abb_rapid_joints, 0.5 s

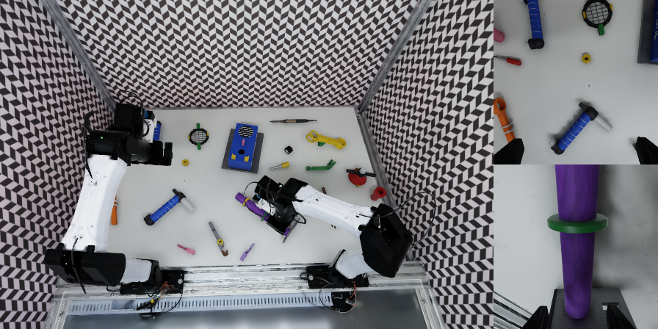R joints 47 88 58 -62 0 -3, 167 -125 71, -3 -4 -100, 77 -64 1, 50. L joints -5 83 94 -74 -1 -1, 330 275 268, 44 -3 -90, -9 -100 -1, 94. Camera -92 19 943, 49 -3 -87, -3 -100 2
T_ROB_R: MoveAbsJ [47.5,88.0,57.8,-61.9,0.4,-2.9], vmax, fine, tool0;
T_ROB_R: g_MoveTo 50.3;
T_ROB_L: MoveAbsJ [-5.4,83.5,93.8,-73.5,-0.8,-0.5], vmax, fine, tool0;
T_ROB_L: g_MoveTo 94.4;

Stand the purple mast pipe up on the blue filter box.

T_ROB_R: MoveAbsJ [46.9,89.8,53.3,-55.3,0.1,-3.1], vmax, fine, tool0;
T_ROB_R: g_MoveTo 49.4;
